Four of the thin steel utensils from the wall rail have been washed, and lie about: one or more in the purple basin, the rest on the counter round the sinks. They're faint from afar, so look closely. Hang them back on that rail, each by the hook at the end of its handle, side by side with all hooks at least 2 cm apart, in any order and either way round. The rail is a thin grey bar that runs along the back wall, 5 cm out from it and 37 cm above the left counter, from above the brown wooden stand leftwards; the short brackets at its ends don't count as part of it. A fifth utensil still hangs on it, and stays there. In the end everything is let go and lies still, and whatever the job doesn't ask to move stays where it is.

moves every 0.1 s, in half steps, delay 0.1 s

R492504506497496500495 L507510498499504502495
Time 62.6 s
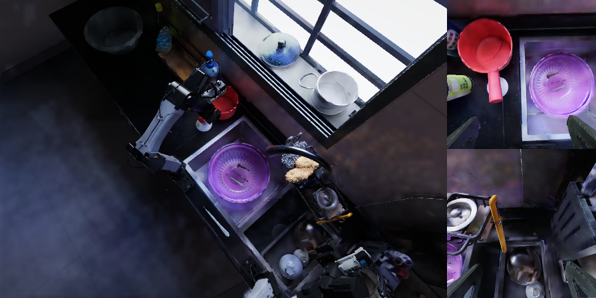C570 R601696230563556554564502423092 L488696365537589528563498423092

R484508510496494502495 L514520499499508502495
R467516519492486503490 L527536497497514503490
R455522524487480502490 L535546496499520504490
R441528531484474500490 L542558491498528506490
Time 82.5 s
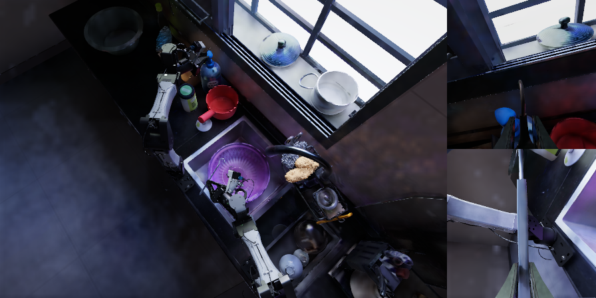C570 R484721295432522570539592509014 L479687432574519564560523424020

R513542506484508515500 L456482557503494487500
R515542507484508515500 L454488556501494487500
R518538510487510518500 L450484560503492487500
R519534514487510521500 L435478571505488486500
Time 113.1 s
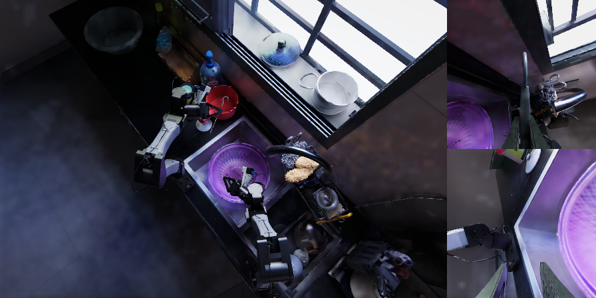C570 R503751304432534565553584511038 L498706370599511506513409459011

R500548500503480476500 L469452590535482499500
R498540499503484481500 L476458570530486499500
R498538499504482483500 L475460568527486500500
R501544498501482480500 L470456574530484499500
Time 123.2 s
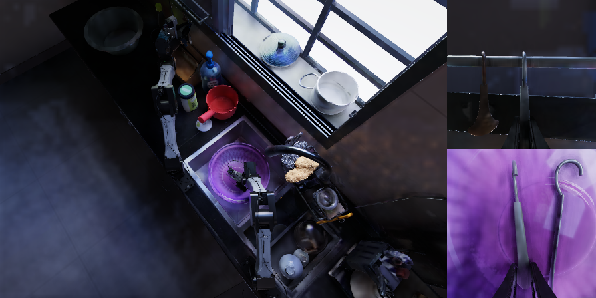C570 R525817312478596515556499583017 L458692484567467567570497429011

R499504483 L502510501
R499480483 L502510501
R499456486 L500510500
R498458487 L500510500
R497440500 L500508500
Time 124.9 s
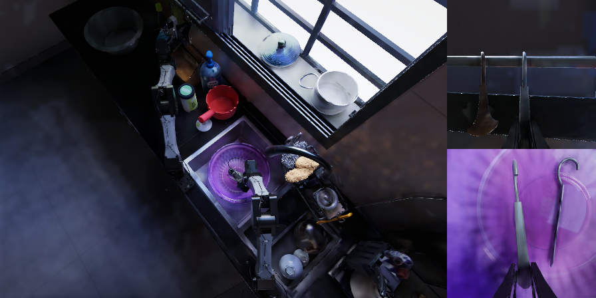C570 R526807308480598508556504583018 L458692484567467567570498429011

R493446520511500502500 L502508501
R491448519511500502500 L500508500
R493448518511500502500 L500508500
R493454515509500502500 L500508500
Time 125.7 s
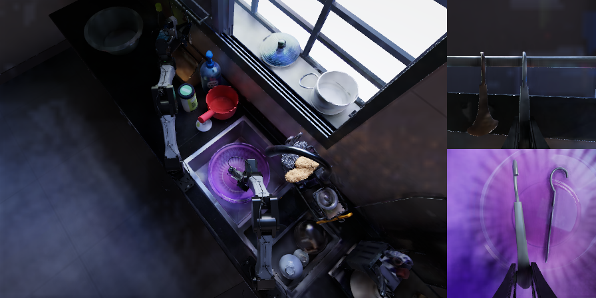C570 R526804309480597511556503583018 L458692483567467567570498429011

R493470508506500502500 L502508501
R495470509506500502500 L502508501
R493470508506500502500 L502508501
R493470508506500502500 L502508501
R495470506 L502508501
R495470506 L502508501
R495470506 L502506501
R493470508506500502500 L500508500
R493470508506500502500 L500506500
R495472509506500502500 L500506500
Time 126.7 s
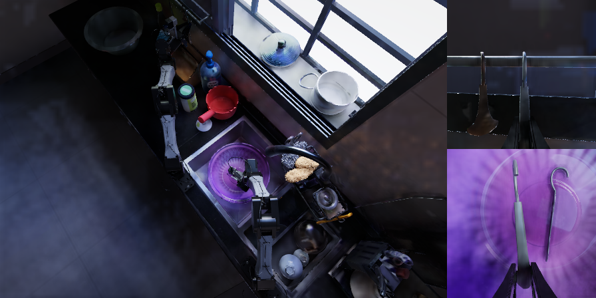C570 R526803309480597511556502583017 L458692483567467567570498429011

R495476506 L500506500
R495478506 L500506500
R495478506 L500506500
R493478508 L500506500
R493478508 L500506500
R495478506 L500506500
R493466508 L500502500497502500514
R492454509 L500500500497502500512
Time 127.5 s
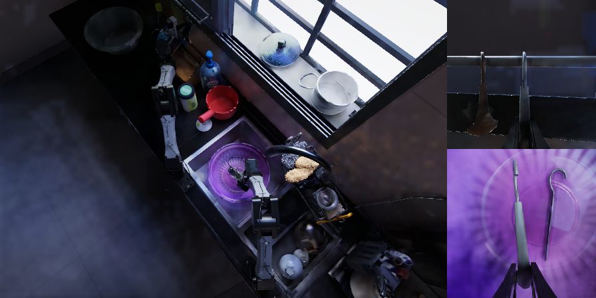C570 R526803309480597511556502583017 L458693484567468567570497429016

R478434513509506505500 L501492498502500501506
R466418518512510508500 L500478494507500501500
R444418515512518513500 L494484489507500501500
R430428511513526519500 L486488483507500501500
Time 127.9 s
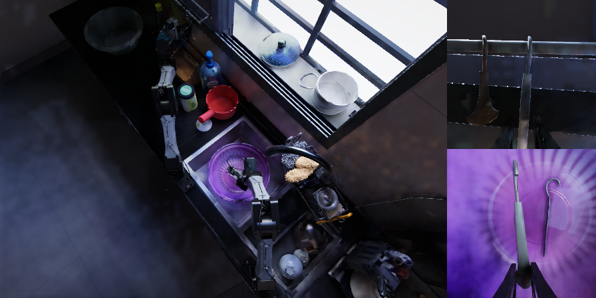C570 R522794310479597515558500581017 L459696484567470568570494429022

R418446503512532526500 L472484465507500501500
R416458496511534530500 L464466450508502499500
R420464491505534534500 L462434425504506498500
R427464489504534535500 L466396405503510500500
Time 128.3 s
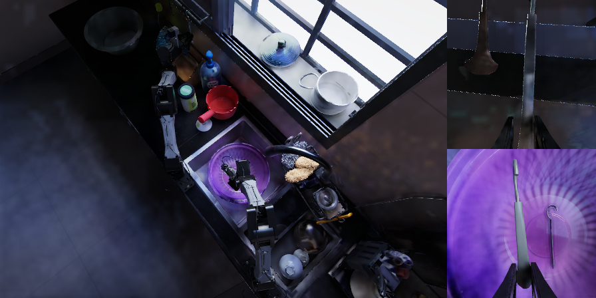C570 R510789310472593525569501572017 L456709480568475569569488428022

R451468495500526527500 L482380420510508501500
R469470497499518520500 L494382439514508502500
R469468499502518523500 L514406438504512501500
R460464497505518525500 L527426426493516499500
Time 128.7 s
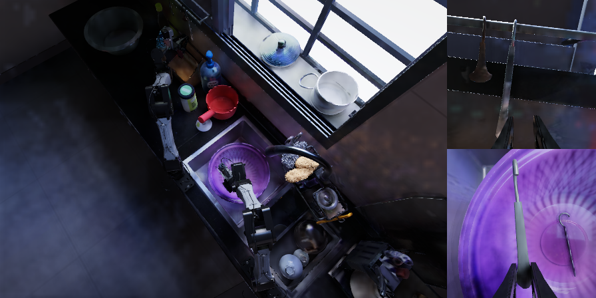C570 R505788309467590529577508564017 L455702471570477567566484426022

R456462493505518528500 L534420418491516498500
R454460492503518530500 L542406412496518499500
R460460491501518530500 L546406410494518500500
R463460491499518531500 L555414410493520499500
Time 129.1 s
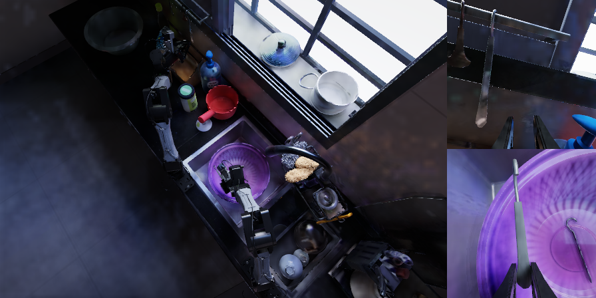C570 R499786308460585534581515557017 L459700460574486565560471425022

R467456492499518531500 L557422407493520499519
R469452489498516533500 L557428407493520499519
R472450489498516533500 L553432408491520498509
R477458493499510526500 L538434432501514498500
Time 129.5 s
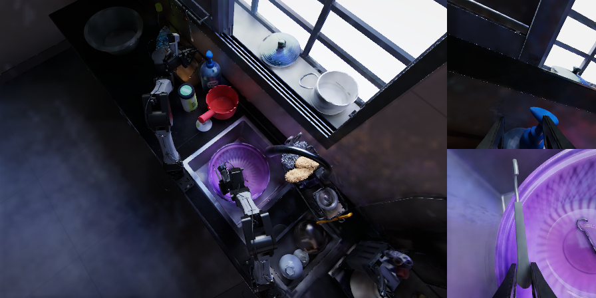C570 R496782306453579538583526549017 L468698447580494559552459425041

R481456494499510526500 L536438431501514498500
R484452494498510527500 L537448424496514499500
R487446491498512530500 L545448412493516496500
R488452495500508524500 L535436430503514497500
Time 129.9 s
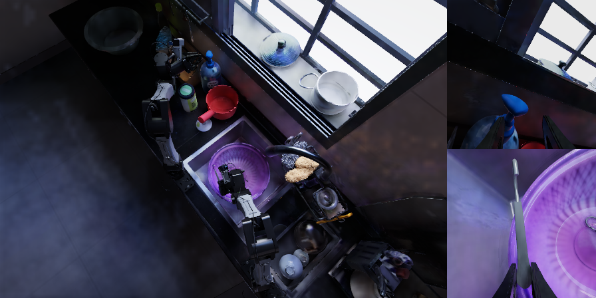C570 R494778305447575540583536543017 L474698437584499554546450427041

R493450496499508526500 L534440431503514497500
R498448496500510527500 L533452425497514497500
R504442495499512531500 L542458412491516498500
R504450498500510524500 L534448431501512498500
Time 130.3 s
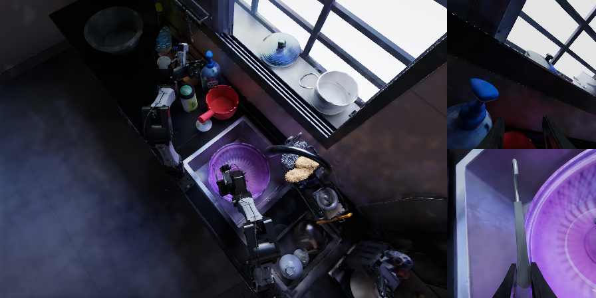C570 R494774303441569542581545539017 L479699426588503548541442429041

R507450498499508526500 L531446431504512498500
R508446497498508527500 L530456426500512497500
R512440495498510530500 L536462412494516498500
R510446498500508524500 L527456433500512497500
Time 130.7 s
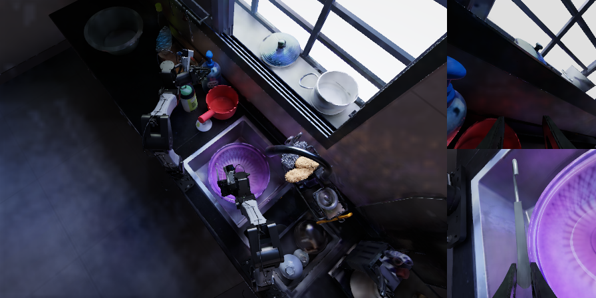C570 R495769303437564544577554533017 L485699415590506542536436432041

R508446497499508526500 L527454433503512497500
R511444494499508528500 L527464426498512496500
R515438492498510530500 L536468412494516498500
R511448494499506523500 L525462434500512497500
